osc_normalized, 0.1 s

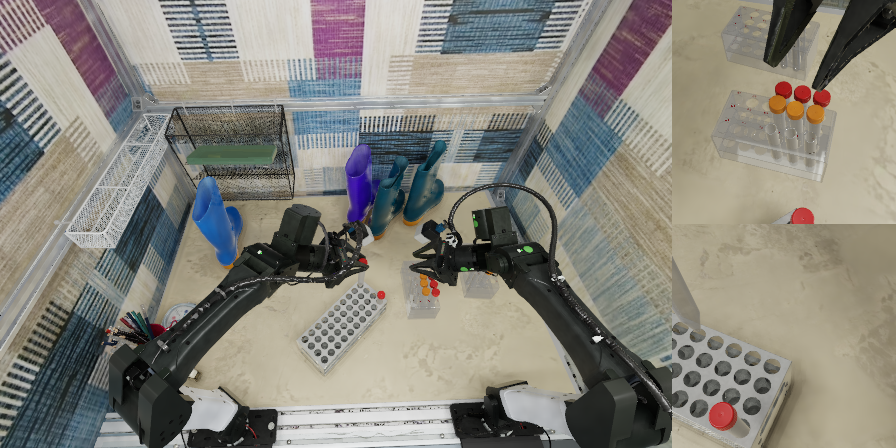R 291 -134 248, 32 77 -56, 93 -38 1, 35. L 268 0 287, 20 -84 -51, -97 -23 -1, 20. Camera -107 58 887, 63 -1 -78, -3 -100 -1

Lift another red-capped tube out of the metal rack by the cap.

[0.020, 0.065, 0.000, 0.014, 0.001, 0.081, 0.23, 0.027, 0.034, 0.000, -0.002, 0.002, -0.007, 0.65]
